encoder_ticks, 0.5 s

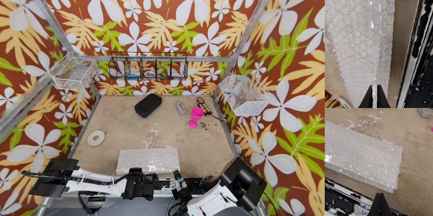R joints 124 82 31 -62 52 111, 44 -137 71, 78 24 -57, 37 -92 12, 0. L joints -94 90 45 -52 -30 -7, 70 88 43, 50 6 -86, -86 0 -50, 8. Camera -47 -56 796, 63 0 -78, 0 -100 0
3456,2986,2400,1341,2639,3309,0,980,3066,2560,1461,1705,1969,8

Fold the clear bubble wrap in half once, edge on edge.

3462,2975,2411,1313,2635,3309,0,971,3063,2557,1471,1671,1945,0
